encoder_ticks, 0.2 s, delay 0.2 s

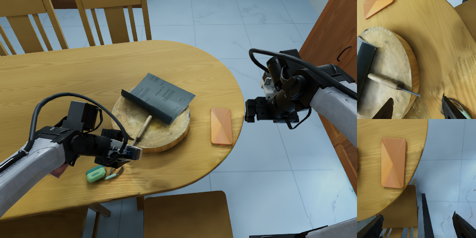R joints 11 93 84 -64 3 12, 353 -251 177, 30 1 -95, -3 -100 -2, 92. L joints -12 84 52 -35 30 92, 296 165 105, 24 -55 -80, -88 22 -42, 62. Camera 8 18 709, 55 -2 -83, -4 -100 0
2170,3110,3008,1318,2086,2189,92,1915,3003,2637,1650,2384,3100,62

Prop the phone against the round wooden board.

2224,3234,3039,1362,2102,2276,92,1869,3060,2644,1769,2551,3195,57
